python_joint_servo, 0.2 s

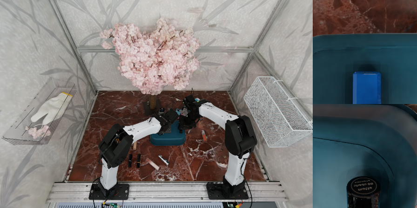R joints 23 112 85 -55 -20 25, 339 -94 87, -3 36 -93, -2 -93 -36, 19. L joints -46 111 81 -41 -19 -43, 340 28 87, 46 0 -89, 1 -100 0, 29. Camera -117 60 889, 63 0 -77, 0 -100 0
right.servo_j([0.403, 1.962, 1.482, -0.965, -0.349, 0.440])
right.gripper.move(0.019)
left.servo_j([-0.798, 1.942, 1.413, -0.708, -0.332, -0.756])
left.gripper.move(0.029)

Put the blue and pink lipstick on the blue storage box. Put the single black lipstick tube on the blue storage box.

right.gripper.move(0.032)
left.servo_j([-0.797, 1.879, 1.474, -0.828, -0.328, -0.755])
